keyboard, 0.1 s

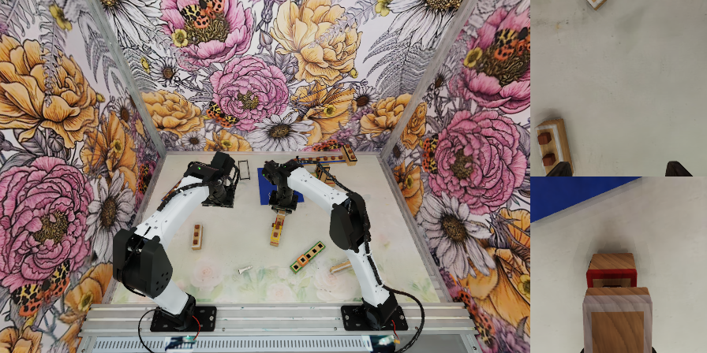R 75 799 481, 0 100 -1, 97 0 -25, 31. L -150 695 461, -2 94 33, 100 4 -5, 55. Camera 866, 1 77 64, 100 -1 0

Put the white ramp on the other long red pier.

R> x31 L> x1
